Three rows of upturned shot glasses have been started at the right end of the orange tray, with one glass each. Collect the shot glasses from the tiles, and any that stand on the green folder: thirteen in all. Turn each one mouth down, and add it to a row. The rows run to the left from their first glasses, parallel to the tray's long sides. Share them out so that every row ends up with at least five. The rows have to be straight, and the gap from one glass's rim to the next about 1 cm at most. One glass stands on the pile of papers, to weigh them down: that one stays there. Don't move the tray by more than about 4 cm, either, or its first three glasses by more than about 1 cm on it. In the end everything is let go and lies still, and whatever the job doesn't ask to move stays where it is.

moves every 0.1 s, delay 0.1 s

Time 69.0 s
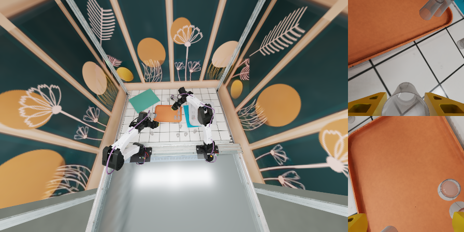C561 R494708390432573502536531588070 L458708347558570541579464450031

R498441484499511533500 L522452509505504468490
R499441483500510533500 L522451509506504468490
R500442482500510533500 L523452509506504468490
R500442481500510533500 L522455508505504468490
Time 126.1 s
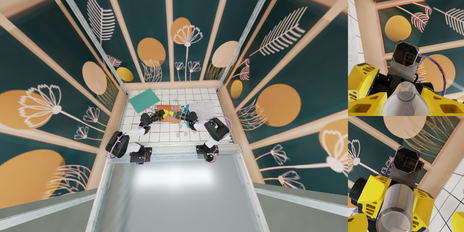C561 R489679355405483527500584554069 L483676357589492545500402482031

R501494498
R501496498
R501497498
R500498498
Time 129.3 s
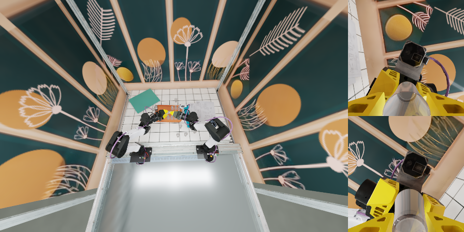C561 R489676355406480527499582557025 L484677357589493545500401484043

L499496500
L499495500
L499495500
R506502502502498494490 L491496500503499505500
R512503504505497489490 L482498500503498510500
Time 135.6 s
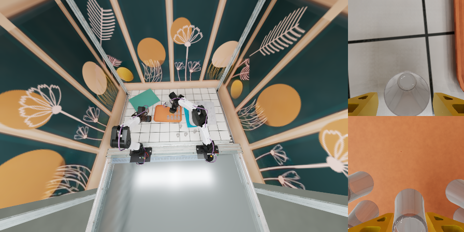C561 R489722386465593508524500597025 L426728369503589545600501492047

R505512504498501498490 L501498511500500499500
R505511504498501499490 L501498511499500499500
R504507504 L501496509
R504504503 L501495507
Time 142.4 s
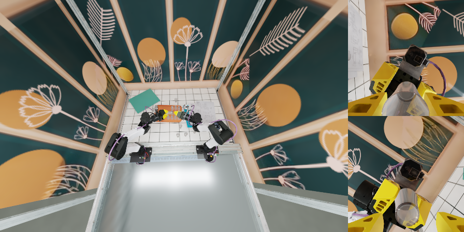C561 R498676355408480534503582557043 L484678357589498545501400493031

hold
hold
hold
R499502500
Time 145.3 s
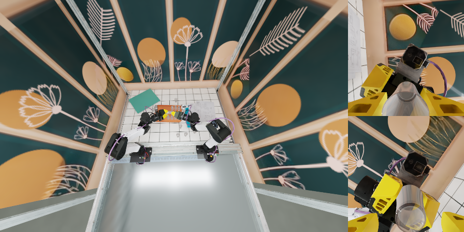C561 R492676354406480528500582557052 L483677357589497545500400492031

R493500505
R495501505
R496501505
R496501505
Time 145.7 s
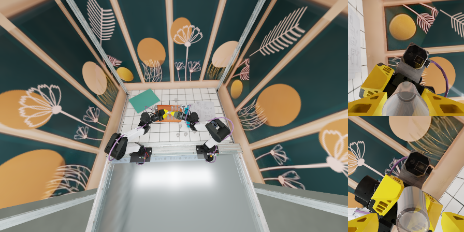C561 R490676354406480527499582557052 L483677357589497545500400492031

R497500505
R497500504
R499500502
hold
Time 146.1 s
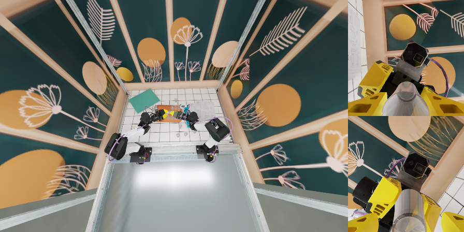C561 R489676355406480527499582557052 L483677357589497545500400492031

hold
hold
hold
R500500501501500500460
R500500501501500500460
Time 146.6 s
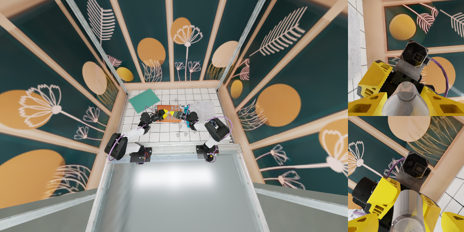C561 R489676355406480527499582557043 L483677357589497545500400492031

R500499500501500500477
R500500501500500500487
R500500501500500500487
R500500501500500500487
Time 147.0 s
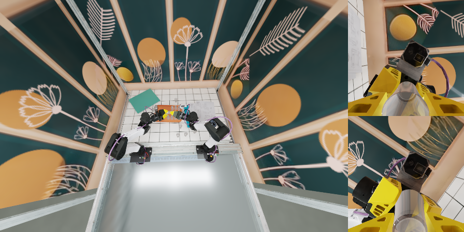C561 R489676355406480527499582557025 L483677357589497546501400492031

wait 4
L500499500501500500521
L500499500500500500521
L500499500501500500516
hold
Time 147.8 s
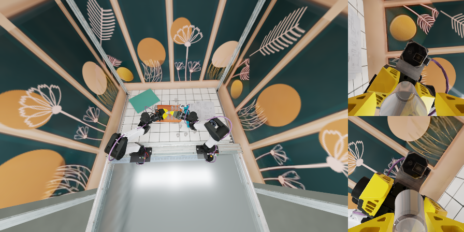C561 R489677355406480527499582557025 L483677357589497546501400492050

R501498499
R501498499
R506500501503498495490 L488496499500501500500
R512502503505497490490 L476492499500503500500
R509505506508495485490 L467483498500504501500
R506512509509495481490 L465478496499506501500
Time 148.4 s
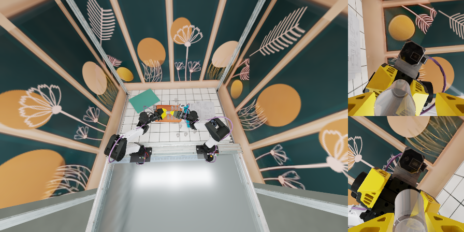C561 R490676356404483524501581559025 L479675357589496546500400491051

R500517506507495482490 L476480492498508502500
R495519503507493481490 L480480492495509502500
R493518503508493480490 L479481492493510502500
R494513503508494483490 L481484494492508502500
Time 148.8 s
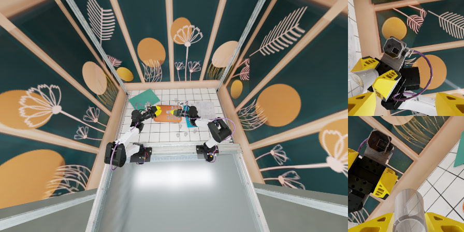C561 R489680360402498519512575565025 L469665357590494543500401485051

R493516503509493481490 L482482494492508502500
R491521503509492478490 L484482493491509502500
R488523505510492475490 L488489495491507501500
R487529505509491473490 L494497495491505500500
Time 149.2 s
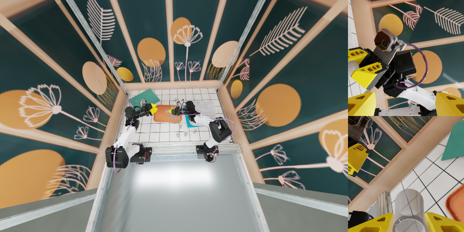C561 R486681363402513515520565574025 L462657356592495539501401484051

R486538502507491471490 L500506495490505500500
R487543501506492470490 L500506498491503500500
R489542501507492470490 L499505500492502500500
R491540502508492470490 L499504501493501499500
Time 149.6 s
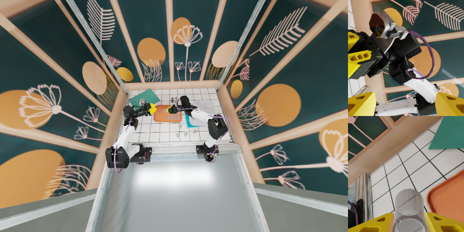C561 R480685367406534510527551582025 L462656355593496536501401486051

R492539503509493470490 L499502502494500499500
R493538502509493469490 L499501502496500499500
R494539501509492469490 L499501502
R495538501509492469490
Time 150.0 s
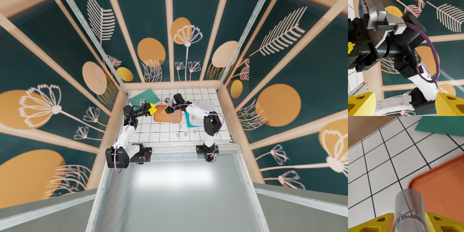C561 R474691370417555509531533589025 L461657355593497535500400491051

R497539501508493469490
R499538500508493470490
R504532498505495476490
R507529497504495478490
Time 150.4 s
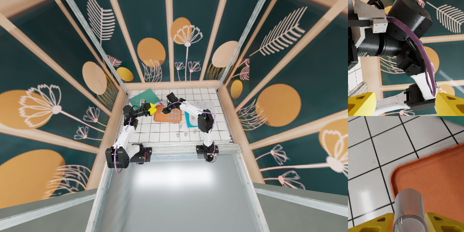C561 R469698372431572511531516594025 L461657355593497535500400492051

R508527497504496480490
R504524498504496482490
R503524496503496483490
R504523496502496484490
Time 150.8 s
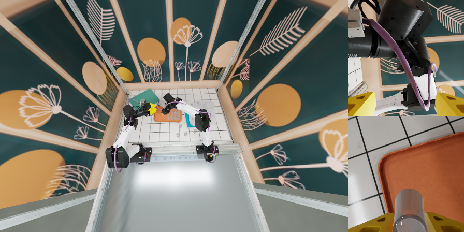C561 R468703373442581513529505596025 L461657355593498536500400493051

R506522496502497485490
R507522496502497485490
R507521495502497486490
R506517495501497489490
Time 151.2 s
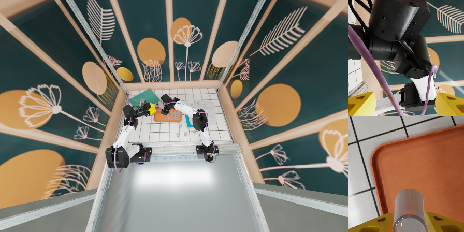C561 R468706373450585515527499596025 L461657355593498536500400493051

R507514495499498491490
R506512496498499493490
R505511496498499495490
R505511495498499495490
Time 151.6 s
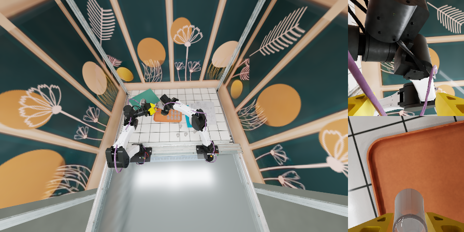C561 R468707373454587516525495597025 L461657355593498536500400493051

R505511495498499496490
R503509495498500497490
R502507496
R501505497
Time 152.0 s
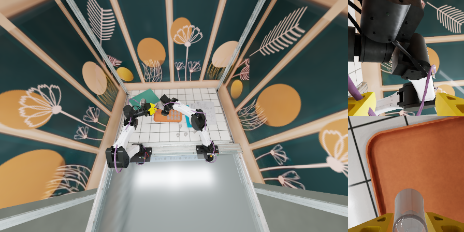C561 R469709372457589515524495597025 L461657355593497535500400492051

R502504498
R502504499
R502504499
R501502500
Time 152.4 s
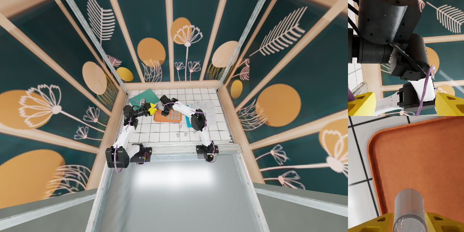C561 R469710372457589514524496597025 L461657355593497535500400492051

hold
hold
hold
R500512501498500497490
R500523502495500495490
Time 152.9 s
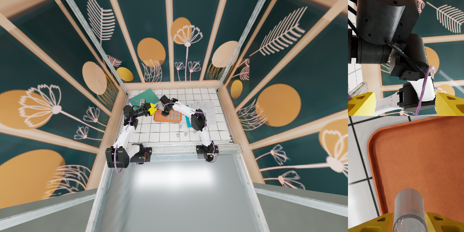C561 R469710372458589514524496597025 L461657355593497535500400492051

R500526502495500495490
R500521503496501496490
R499509504498501498490
R499503506
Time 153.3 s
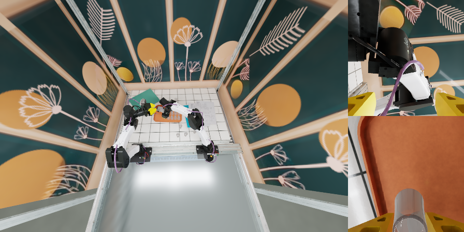C561 R470721371464593508524501597025 L461657355593497535500400492051

R499503506500501500490
R498499506
R498500505
R499501506500501500490
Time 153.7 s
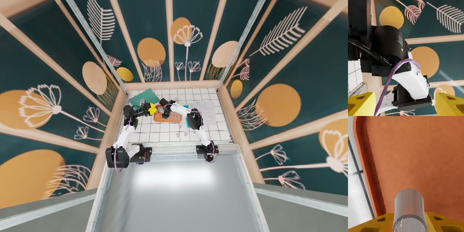C561 R470724371466594507524502597025 L461657355593497535500400492051

R499502506
R500504506499501500490
R500502506
R500498507
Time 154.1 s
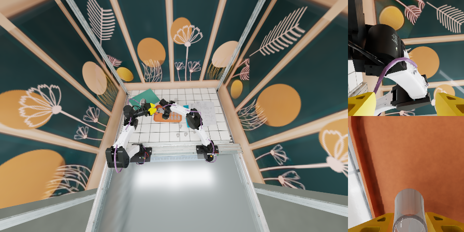C561 R471726371467594505524503597025 L461657355593497535500400492051

R499496507
R499496507
R499496507
R499496507
R499496507
R499496507
R500496505
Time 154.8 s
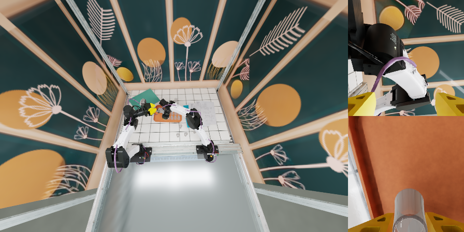C561 R471727371467594505524503597025 L461657355593497535500400492051

R499496503
R498497500
R497497499
R498498499
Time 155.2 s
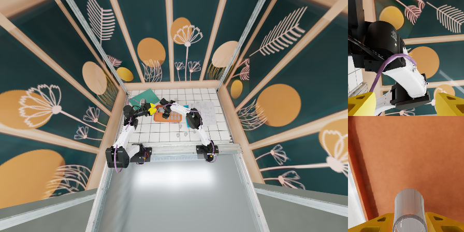C561 R471726373467594506525503597025 L461657355593497535500400492051

R498498499
R498498499
R498498498
R499499498
R499499498
R499499498
hold
R499499499500500500540
R500499500500500500540
R500499500500500500533
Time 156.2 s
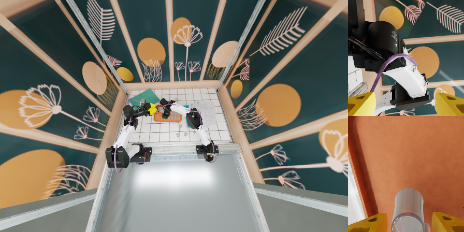C561 R471726373466594506525503597050 L461657355593497535500400492051

R500499500500500500508
hold
hold
hold
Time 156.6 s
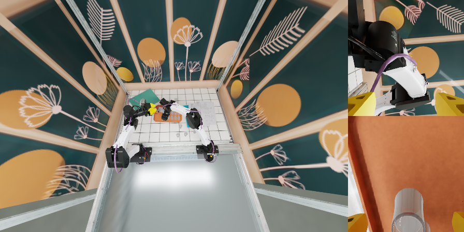C561 R471726373466594506525503597070 L461657355593497535500400492051

hold
R500485500502500502500
R500471500504500504500
R505453493505501506500
R509436486506503508500
R520431472506504509500
R528439461504505509500
R530461457503505507500
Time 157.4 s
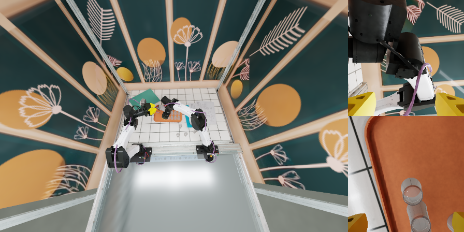C561 R475711368461591511527500596070 L461657355593497535500400492051

R525475461503505507500
R519483469504504508500
R518485471505505508500
R518484472506505509500
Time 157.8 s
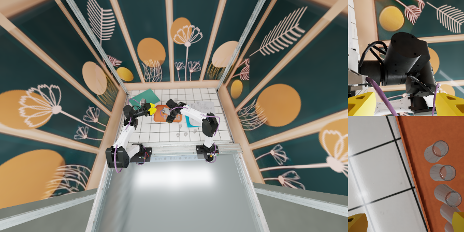C561 R485704355459590512530502595070 L461657355593497535500400492051

R517484473507505509500
R518486473507505510500
R520490473507506509500
R520493475507506508500
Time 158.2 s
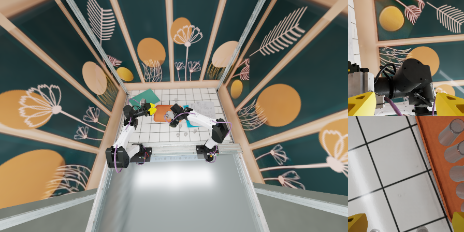C561 R492702343454588514532502595070 L461657355593497535500400492051

R520495475507506508500
R521496475507507509500
R521499476507507508500
R520502477507507508500
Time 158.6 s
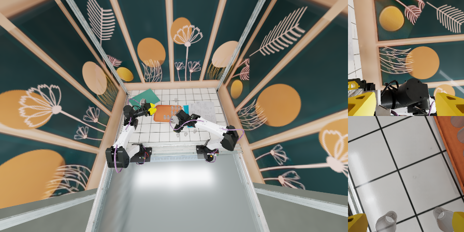C561 R500702332450585516535503594070 L461657355593497535500400492051

R516504481507507508500
R514506484507507507500
R511505489507507506500
R506501497506507506500
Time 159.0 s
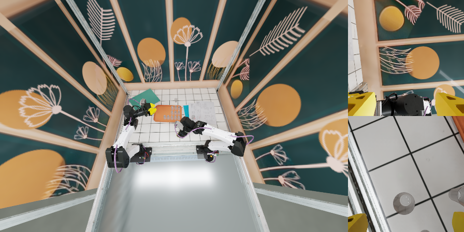C561 R507705322446582519536503593070 L461657355593497535500400492051

R503504502506507505500
R501506504506506505500
R500508503506505505500
R500506503506505506500
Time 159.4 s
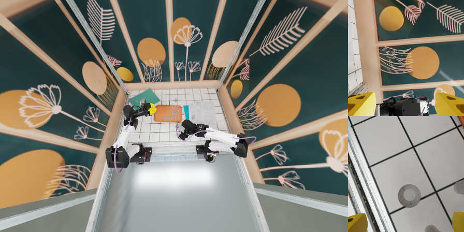C561 R509707319446582521539502592070 L461657355593497535500400492051

R499503504506505506500
R498503504506505506500
R498503505506505506500
R498503505506505506500
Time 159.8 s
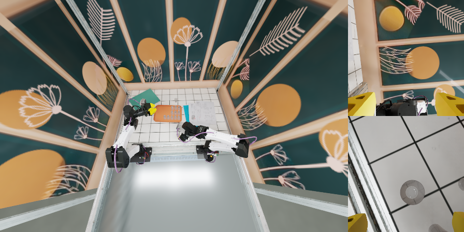C561 R509710318445581522540502592070 L461657355593497535500400492051

R498500506506504505500
R497497507506504505500
R497496508506504505500
R498496508505503505500
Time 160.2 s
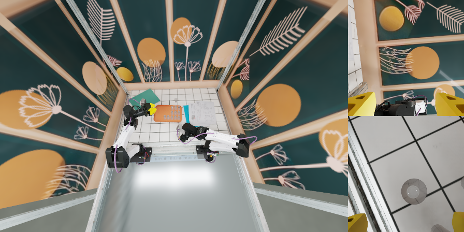C561 R509711317445580523541502591070 L461657355593497535500400492051

R498497507505503504500
R499497507505503504500
R499497507505503504500
R498497505503502503500
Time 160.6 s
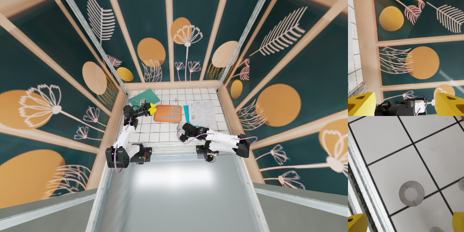C561 R509711318444579525542501591070 L461657355593497535500400492051

R498498503
R498499501
hold
hold
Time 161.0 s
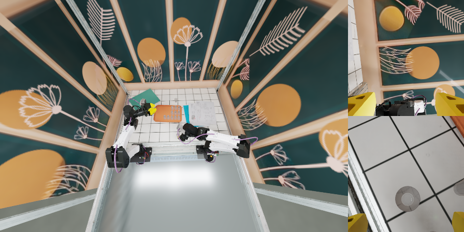C561 R509710319442576528543500590070 L461657355593497535500400492051

hold
R501502499
R501502499
hold
R501502499
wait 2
R496516501497500494476
R493527503495500490476
R491530504495500490487
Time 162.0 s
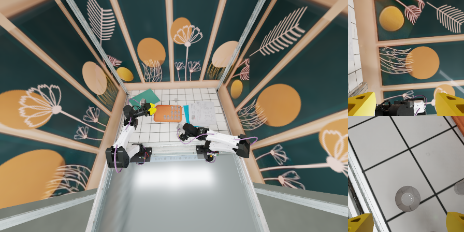C561 R508712319444578527543500590053 L461657355593497535500400492051

R490525504496500492500
R488513505498500496500
R487510506498500497500
R487508506498500497500
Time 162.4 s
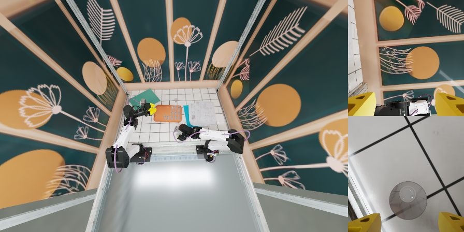C561 R508723320455587522543500590047 L461657355593497535500400492051

R487500506
R486496506500500501500
R487495506
R487498506499500500500
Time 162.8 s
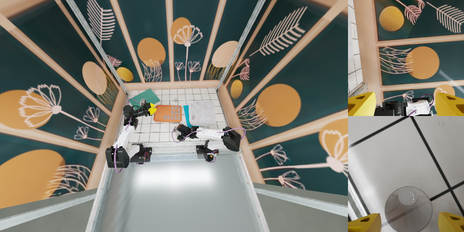C561 R507727320459589520543500590047 L461657355593497535500400492051

R488499505
R488500505499500499500
R489498505
R490496505
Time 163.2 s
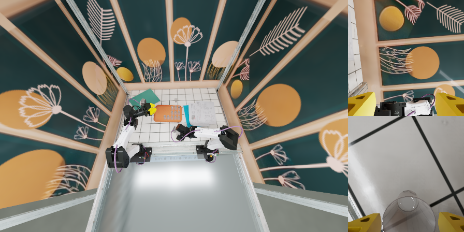C561 R506729320462590519543500590047 L461657355593497535500400492051

R490494504
R491493504
R491493504
R491493504
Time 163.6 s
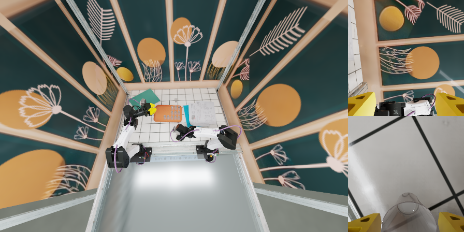C561 R506730321462591519543500590047 L461657355593497535500400492051

R492493504
R493494503
R497497501
hold
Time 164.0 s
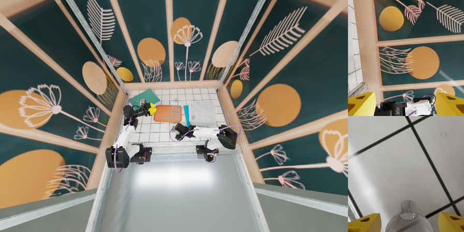C561 R504728322460590519543500590047 L461657355593497535500400492051

hold
hold
R501500500499500500472 L500500500500500500518
R501501500499500500472 L500500500500500500518
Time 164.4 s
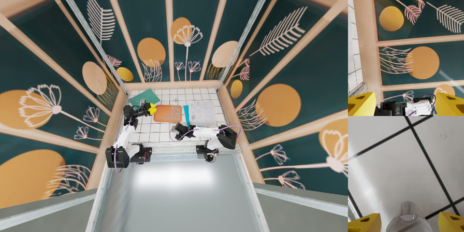C561 R503728322460590519543500590040 L461657355593497535500400492055

R501501499499500499485 L500500500500500500510
R501501498499500499488
R501501499500500499488
R502501499500500499488
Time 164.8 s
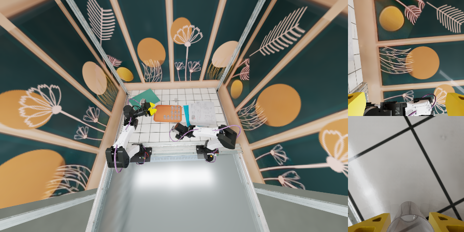C561 R503728322460590519543500590031 L461657355593497535500400492068

R502487499502500504490
R502472500504500509490
R502463501502502516490
R502460501498504520490
R505467502493506521490
R506475501490506521490
